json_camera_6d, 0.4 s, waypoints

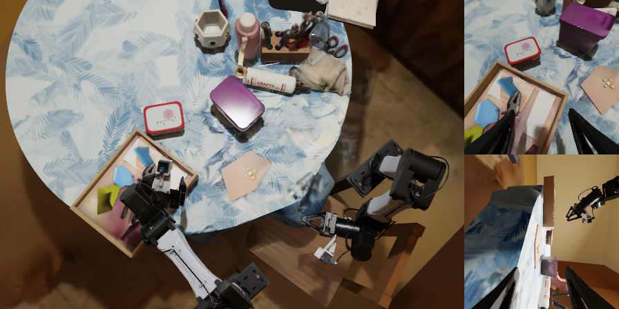R 227 204 1302, -96 -17 23, -18 -27 -94, 65. L -186 70 1232, 10 -55 83, 98 18 0, 78. Camera 1387, -1 -18 -98
{"right": {"position": [0.227, 0.204, 1.302], "rotation": [-0.222, 0.948, -0.230, -0.183, -0.272, -0.945], "gripper": 0.065}, "left": {"position": [-0.186, 0.070, 1.232], "rotation": [0.149, -0.818, -0.555, 0.984, 0.178, 0.003], "gripper": 0.078}}

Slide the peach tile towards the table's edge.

{"right": {"position": [0.217, 0.223, 1.341], "rotation": [-0.265, 0.935, -0.234, -0.089, -0.265, -0.960], "gripper": 0.059}, "left": {"position": [-0.119, 0.038, 1.262], "rotation": [-0.170, -0.877, -0.449, 0.983, -0.184, -0.012], "gripper": 0.078}}
